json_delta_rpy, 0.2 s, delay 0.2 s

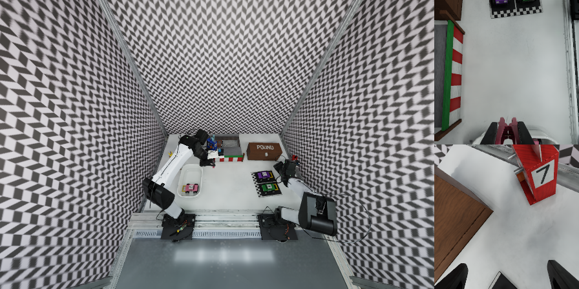R 322 -410 82, 67 -33 -67, -68 -63 -37, 75. L 263 88 256, 0 -53 -85, -100 1 0, 18. Camera -112 59 896, 63 1 -77, 0 -100 -1

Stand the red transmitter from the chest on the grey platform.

{"right": {"position": {"x": -4.7, "y": -15.4, "z": -18.1}, "rotation": {"roll": -5.7, "pitch": 1.3, "yaw": 1.8}, "grip": 0.64}, "left": {"grip": 0.12}}
